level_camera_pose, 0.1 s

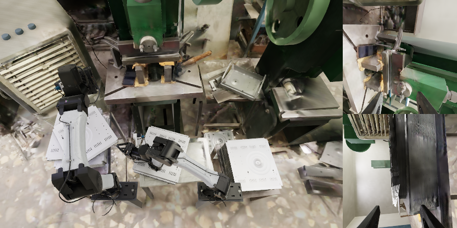R -290 1029 378, -94 9 34, 9 100 -2, 56. L -343 606 553, -9 40 91, -10 -92 39, 47. Camera 966, 0 86 51, 100 0 0
R428757344406509534509600498056 L414651388491540591490408539047

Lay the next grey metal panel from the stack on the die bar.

R428756346407505537505600497056 L414652388491540591491409539048
